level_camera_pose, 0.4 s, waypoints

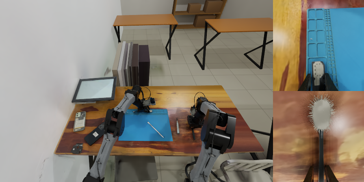R 364 813 426, -2 100 0, 99 2 -13, 20. L 69 810 568, 65 76 -3, -5 0 -100, 24. Camera 823, -2 72 69, 100 3 0
R591703357498600500599502487020 L517702392565576497495500400024

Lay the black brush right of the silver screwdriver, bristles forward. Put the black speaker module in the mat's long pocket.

R593694359501600504599500487021 L518692394567574501495506400033
